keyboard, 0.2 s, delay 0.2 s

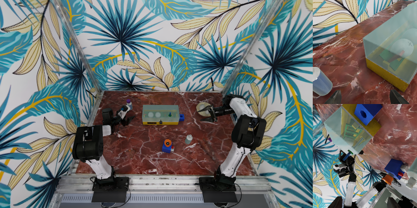R 301 716 472, -85 51 7, 30 60 -74, 55. L -176 782 526, 66 34 67, 68 11 -72, 59. Camera 889, 1 78 62, 100 -1 0

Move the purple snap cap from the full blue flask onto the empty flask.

L> a15 f14 w17 q4 l3
